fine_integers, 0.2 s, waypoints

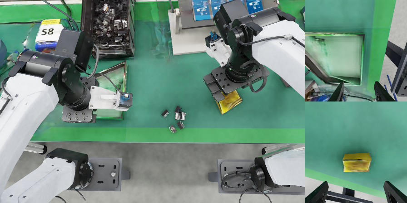R 216 -155 76, -7 -3 -100, 47 -89 0, 89. L 158 196 90, 1 0 -100, -100 2 -1, 50. Camera -4 2 712, 28 6 -96, 1 -100 -6
21639,-15514,7605,30312,7478,-1174,8913,15800,19600,8975,-21912,22419,-95,5045

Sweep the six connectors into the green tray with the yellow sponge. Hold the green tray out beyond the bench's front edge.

21645,-15517,7623,30314,7475,-1169,8888,15220,19660,8853,-21894,22618,228,5040
